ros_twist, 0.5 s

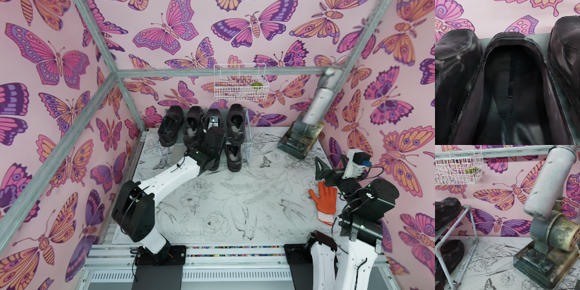R 233 -326 351, 99 10 -4, 9 -99 -3, 92. L 434 89 281, 94 0 -34, -3 -100 -8, 68. Camera -127 65 868, 64 0 -77, -1 -100 -1

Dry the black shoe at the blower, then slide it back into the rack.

right_twist: {linear: {x: 0.000, y: 0.000, z: 0.000}, angular: {x: 0.00, y: 0.00, z: 0.00}}
right_gripper: {position: 0.092}
left_twist: {linear: {x: 0.002, y: 0.007, z: -0.083}, angular: {x: 0.10, y: 0.14, z: 0.01}}
left_gripper: {position: 0.027}
